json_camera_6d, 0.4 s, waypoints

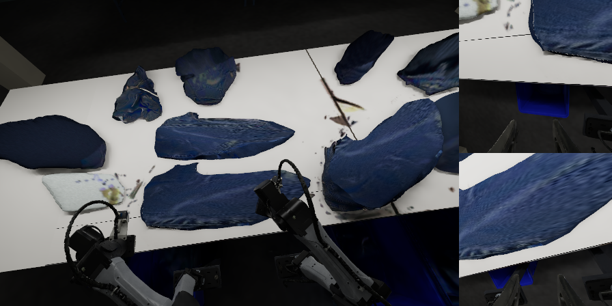R 135 207 702, -12 19 97, 95 30 6, 39. L -386 333 668, -23 27 93, 97 1 23, 39. Camera 967, -6 -45 -89
{"right": {"position": [0.135, 0.207, 0.702], "rotation": [0.280, -0.935, 0.218, 0.953, 0.298, 0.056], "gripper": 0.039}, "left": {"position": [-0.386, 0.333, 0.668], "rotation": [-0.053, -0.961, 0.270, 0.972, 0.012, 0.235], "gripper": 0.039}}

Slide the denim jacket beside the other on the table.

{"right": {"position": [0.132, 0.208, 0.697], "rotation": [0.287, -0.932, 0.221, 0.945, 0.313, 0.092], "gripper": 0.040}, "left": {"position": [-0.386, 0.333, 0.669], "rotation": [-0.054, -0.961, 0.270, 0.972, 0.012, 0.234], "gripper": 0.040}}
